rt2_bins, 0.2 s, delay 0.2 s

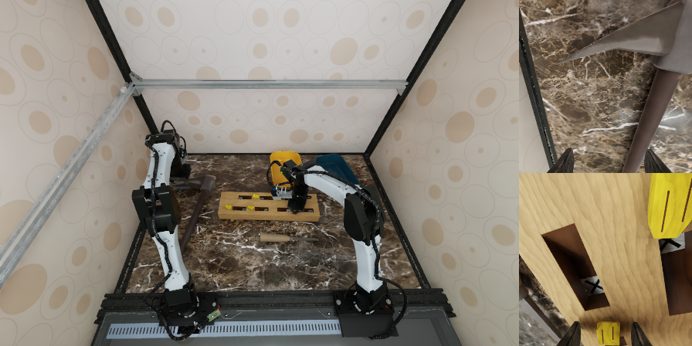R 348 -102 77, -2 -1 -100, 94 -34 -2, 41. L 436 393 157, 9 10 -99, -4 -99 -11, 55. Camera -127 72 886, 64 -2 -77, -2 -100 1

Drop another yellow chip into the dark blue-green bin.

0 128 128 128 128 128 128 246 128 128 128 128 128 128 101
